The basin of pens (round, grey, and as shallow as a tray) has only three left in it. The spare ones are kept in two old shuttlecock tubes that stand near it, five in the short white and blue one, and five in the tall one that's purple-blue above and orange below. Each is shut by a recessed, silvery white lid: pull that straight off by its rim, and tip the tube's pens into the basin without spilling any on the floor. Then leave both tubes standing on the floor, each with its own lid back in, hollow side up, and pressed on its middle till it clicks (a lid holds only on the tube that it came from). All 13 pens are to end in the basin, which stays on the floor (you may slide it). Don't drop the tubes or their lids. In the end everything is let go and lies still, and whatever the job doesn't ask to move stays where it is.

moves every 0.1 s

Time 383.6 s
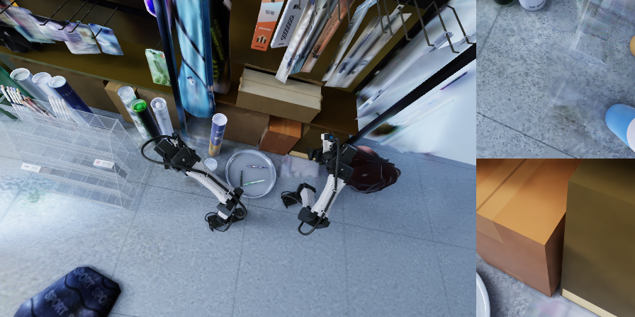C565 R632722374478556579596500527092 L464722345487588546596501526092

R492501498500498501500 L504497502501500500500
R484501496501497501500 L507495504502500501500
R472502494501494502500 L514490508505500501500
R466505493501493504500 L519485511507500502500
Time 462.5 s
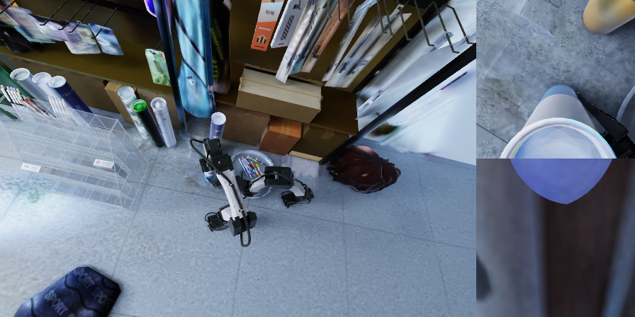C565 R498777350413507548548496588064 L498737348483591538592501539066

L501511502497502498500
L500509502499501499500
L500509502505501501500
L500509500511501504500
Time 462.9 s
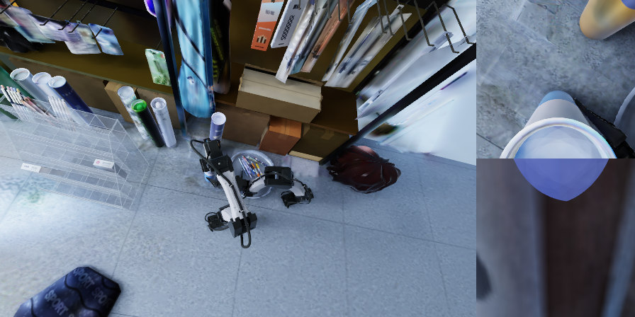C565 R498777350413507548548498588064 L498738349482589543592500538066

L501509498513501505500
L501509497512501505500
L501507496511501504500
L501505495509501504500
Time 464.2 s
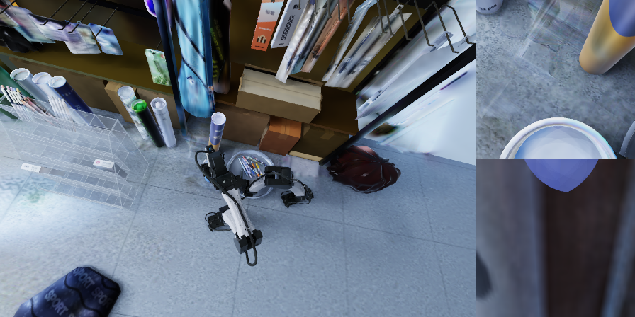C565 R498777350413507548548496588064 L498739348475575561592500538066

L501502499
L501502499
L501502499
L501502500
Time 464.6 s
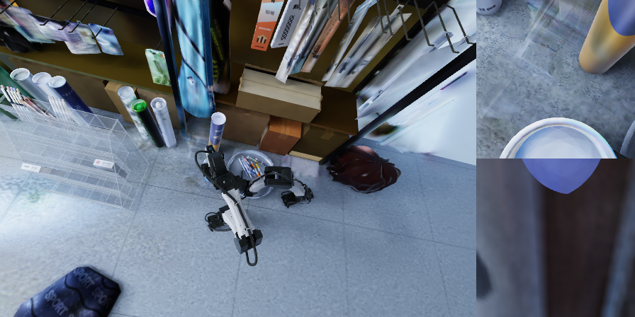C565 R498777350413507548548496588064 L498739348475575561593500538066

hold
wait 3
L501501500499500499526
L501501500499500499526
L500498501501500500514
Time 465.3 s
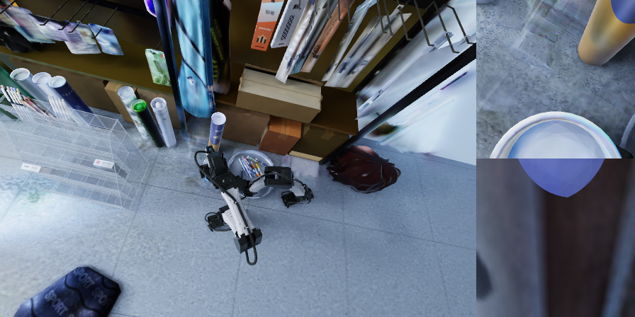C565 R498777350413507548548496588064 L498741348477577559593500537091

L499492502503500501500
L499493502503499501500
L498492502503499502500
L498492502503499502500
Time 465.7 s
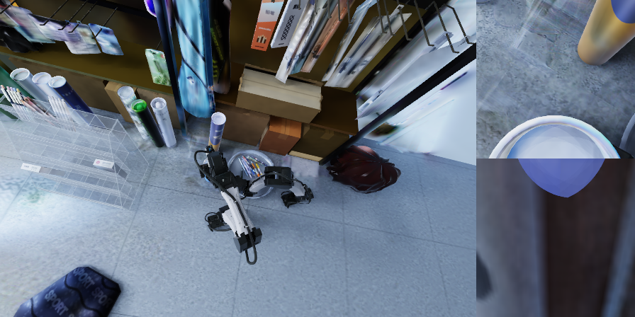C565 R498777350413507548548496588064 L498742348477578558593499537091

L498493501
L499487500501499501500
L499481499
L500473499498499500500
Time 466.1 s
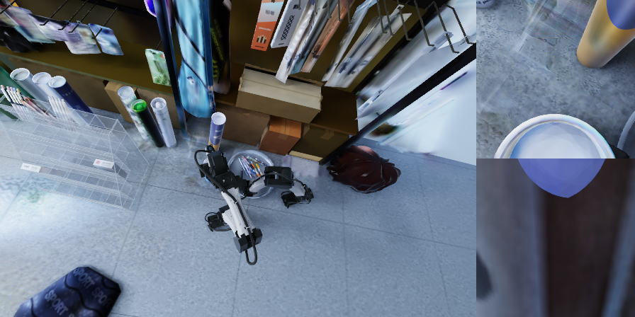C565 R498777350413507548548496588064 L498739348477577559593499537091

L500472500496500499500
L499479502
L498491503
L499498500
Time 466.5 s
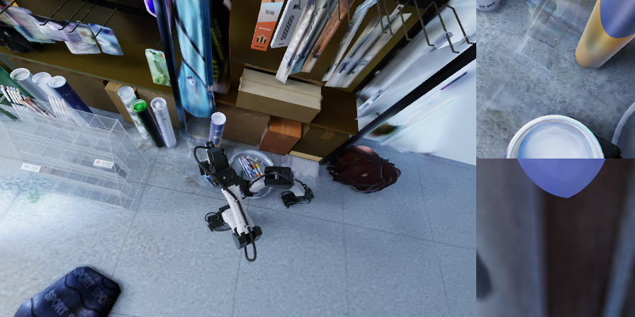C565 R498777350413507548548496588064 L499732348477579558593499537091

hold
L499498500
L499498500
L499498500
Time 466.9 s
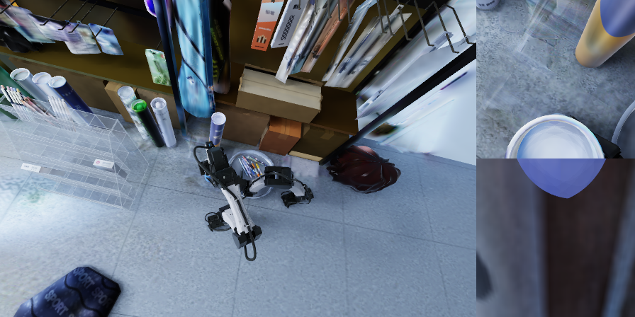C565 R498777350413507548548496588064 L499732348478579557593499537091

hold
hold
hold
hold
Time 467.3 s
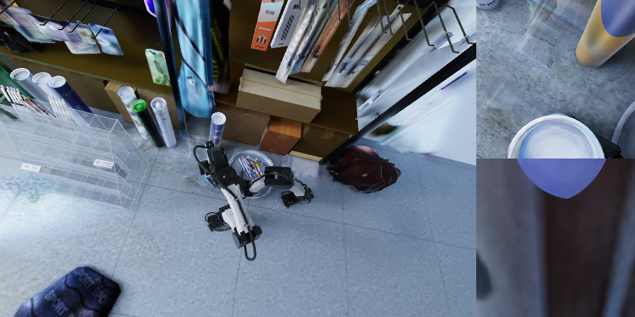C565 R498777350413507548548496588064 L498732348478579557593500537091

L500501500500499500460
L500502500500499500460
L500504500500500500460
L501506500500500499460
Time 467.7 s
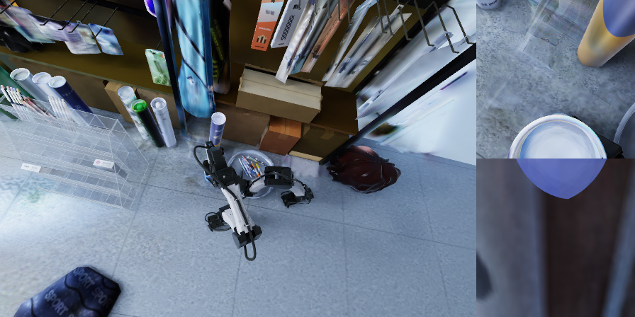C565 R498777350413507548548496588064 L498732348477579556593500538030

L501509500500500499460
L501511500500500499480
L501514499
L502516499
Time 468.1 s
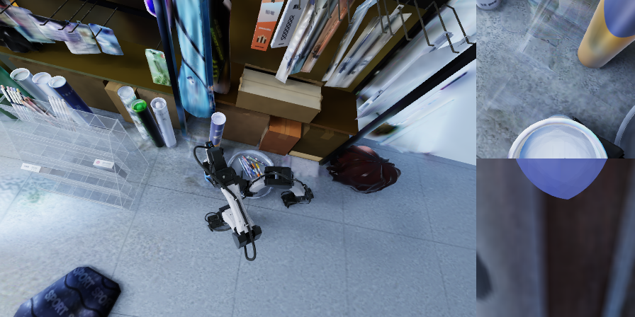C565 R498777350413507548548496588064 L498734348477579557593500538000

L502518499
L502519498
L502527498
L502534498
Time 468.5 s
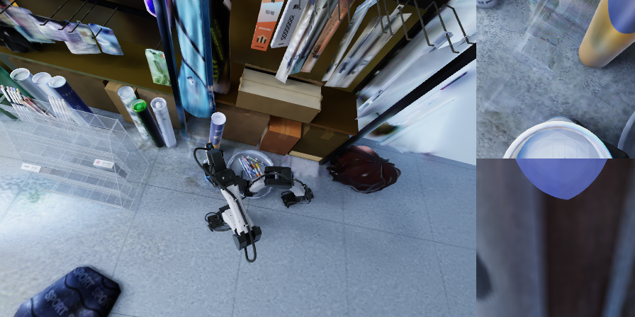C565 R498777350413507548548496588064 L498737349476577559593500538000

L503538497
L504546495495500497500
L505544494493500496500
L504539493492500496500
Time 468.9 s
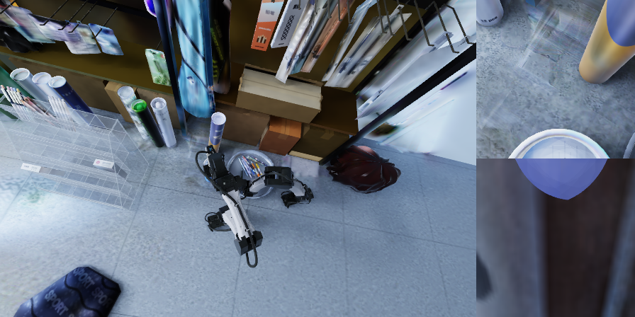C565 R498777350413508548548497588064 L497739350473571565593501538000

L504525492490500495500
L504510492489500494500
L504495493490500495500
L503483496493500496500
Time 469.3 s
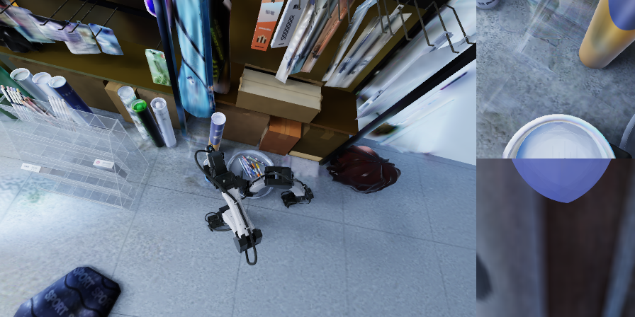C565 R498777350413507548548496588064 L498738347476578558593500538000

L505476489499500499500
L508470482504500501500
L511478475505500501500
L510483476506500502500
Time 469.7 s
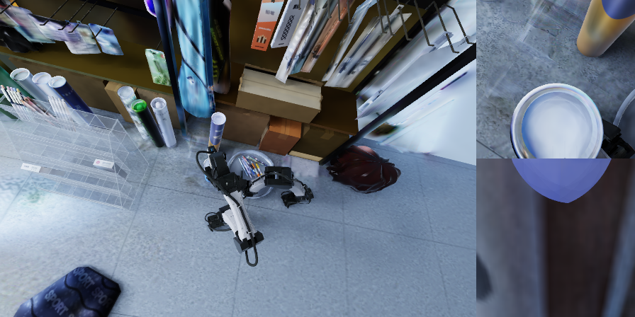C565 R498777350413507548548496588064 L501732341476578557593500538000

L509491480504500501500
L506495483
L504496488
L503498491
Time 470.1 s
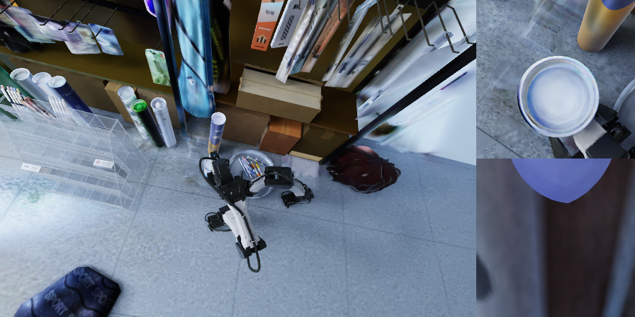C565 R498777350413507548548496588064 L503729335475577559592501539000

L504498492502501500500
L505498491
L505498491
L505499491
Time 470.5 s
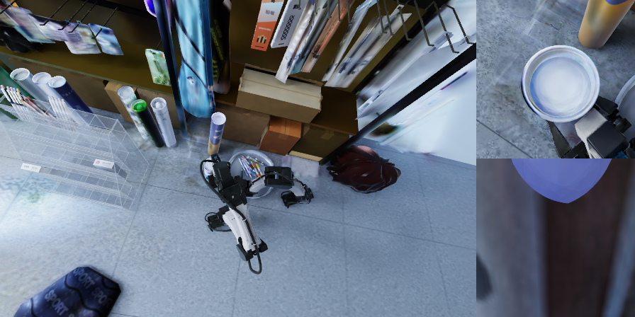C565 R498777350413507548548496588064 L504729332474576559592501539000

L505499492502501500500
L505499495503502500500
L504500498
L503502499
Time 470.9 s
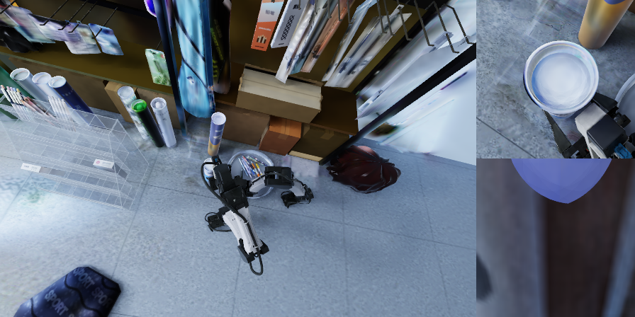C565 R498777350413507548548496588064 L505728331474575561592501539000

L503503500
L503503500
L503503500
L502503500
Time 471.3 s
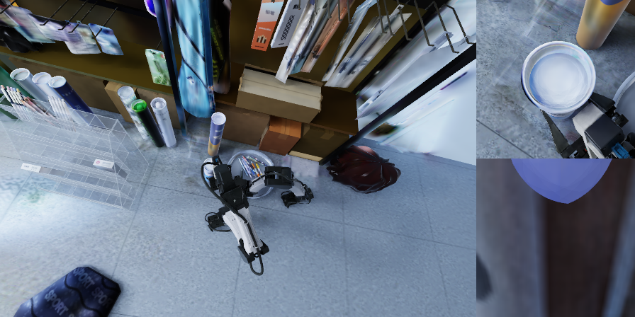C565 R498777350413507548548496588064 L505728331474574562593501538000

L501504500
L501504500
L500503500
hold
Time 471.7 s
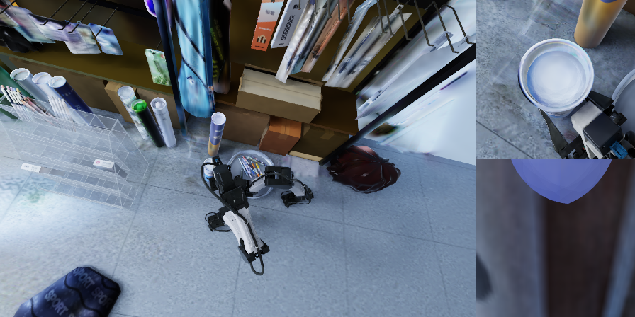C565 R498777350413507548548496588064 L505728331475575562593500537000

hold
hold
hold
hold
R499500500500499500528 L500500500500499500540
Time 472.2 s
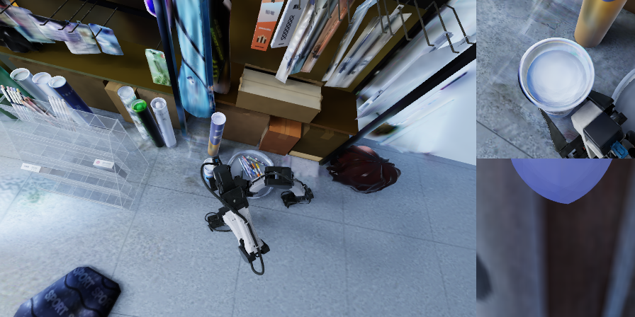C565 R498777350413508548548496588068 L505729331475575561593500537009

R499500500500500500528 L500500500500499500540
R498497500500500502519 L500500500500499500540
R495487501499500505500 L499500500500499500540
R494487500499500505500 L499500500500499500540
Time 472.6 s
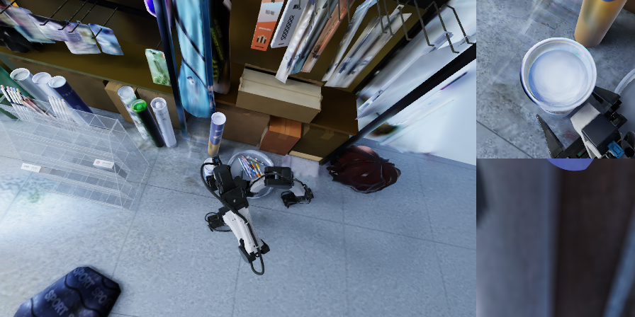C565 R499780349413511548548494588090 L505729331475575561593500537069

R495488500499500505500 L500500500500499500522
R495488500499500505500 L500500500500500500507
R495490500500500504500
R496494500
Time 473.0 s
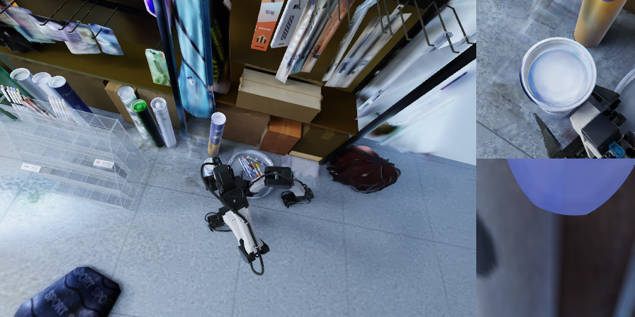C565 R498778350413509548548495588090 L505729331475575561593500537090

R498497500
hold
hold
hold
R507500495498500499500 L498500507
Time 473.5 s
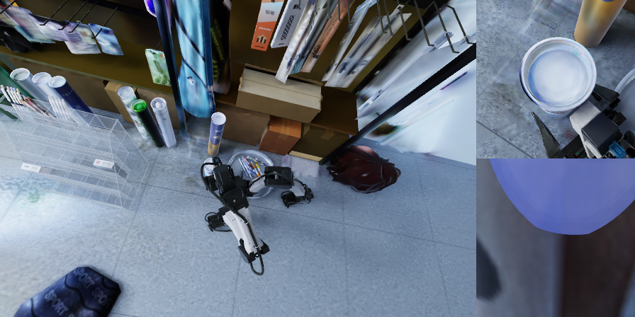C565 R498777349413508548548496588091 L505729331475575562593500537090

R513500490498500498500 L496500514
R522496486496500494500 L496501514
R528489487496501492500 L497504511497499498500
R521479493497502497500 L497503506498498499500
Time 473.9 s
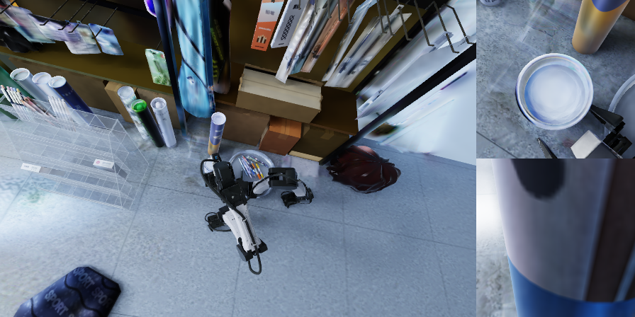C565 R503779345413517546546495589091 L505729334476575562593500536090

R519477496497503499500 L499501501
R521488496496503495500 L501500497
R522490495496502495500 L502501495
R519485496497502497500 L502501494
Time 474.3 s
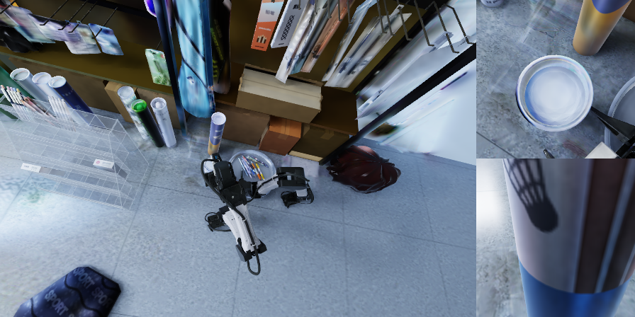C565 R507775343414523546546496589090 L505728334475574562593500537090

R517488498498502498500 L502502494
R516491499499502498500 L502502493
R516494499 L503502492
R517494499 L503502491
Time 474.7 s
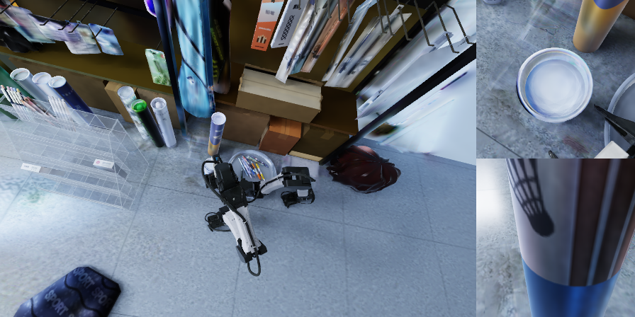C565 R509773342414525545546496589091 L505728333475574562593500537091

R517494499500502498500 L503501491
R515494499500502498500 L502502493
R512494501 L502502495
R511496502 L501502497
